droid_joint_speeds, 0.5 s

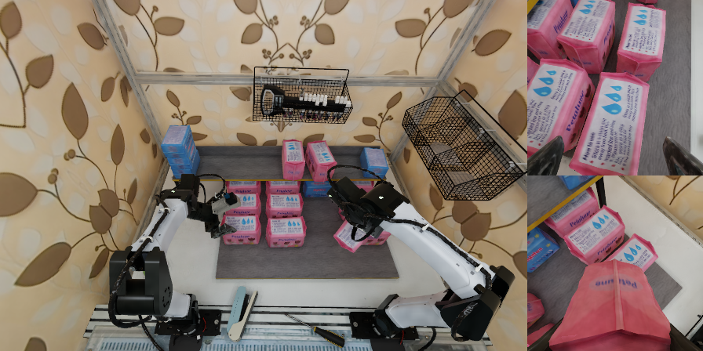R joints 37 79 82 -85 38 78, 254 -241 240, 45 -41 -79, -68 -73 -1, 71. L joints 1 83 61 -53 45 69, 288 188 155, 19 -70 -69, -97 -26 0, 92. Camera -123 69 882, 64 1 -77, 1 -100 0

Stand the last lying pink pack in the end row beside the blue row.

[-0.53, -0.25, -0.24, 0.07, -0.43, 0.01, 0.68, -0.01, -0.02, -0.03, 0.08, 0.01, -0.11, 0.00]
